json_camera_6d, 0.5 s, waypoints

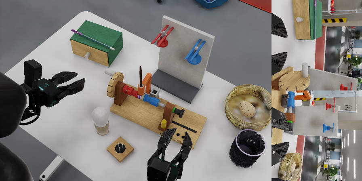R 129 124 929, 41 -69 60, 91 32 -26, 28. L -194 -43 1095, 62 -36 70, 77 47 -44, 35. Camera 967, 0 -59 -81
{"right": {"position": [0.129, 0.124, 0.929], "rotation": [0.013, -0.655, -0.756, 0.911, 0.320, -0.261], "gripper": 0.028}, "left": {"position": [-0.194, -0.043, 1.095], "rotation": [0.166, -0.807, -0.566, 0.767, 0.467, -0.440], "gripper": 0.035}}

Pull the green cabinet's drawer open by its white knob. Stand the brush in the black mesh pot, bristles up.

{"right": {"position": [-0.001, 0.017, 0.978], "rotation": [-0.026, -0.534, -0.845, 0.902, 0.353, -0.250], "gripper": 0.026}, "left": {"position": [-0.197, -0.128, 1.169], "rotation": [0.358, -0.931, -0.070, 0.885, 0.363, -0.292], "gripper": 0.034}}
